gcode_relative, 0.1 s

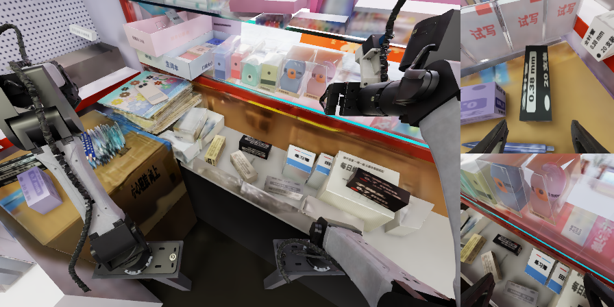R 272 -274 375, 82 0 -57, 0 -100 0, 93. L 290 583 212, -46 66 -59, 82 57 0, 66. Camera -104 5 624, 65 -2 -76, -2 -100 1

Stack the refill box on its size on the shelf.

T2 G91 G1 X2.0 Y2.2 Z0.4 A0.4 B-0.8 C-0.3 S66.9
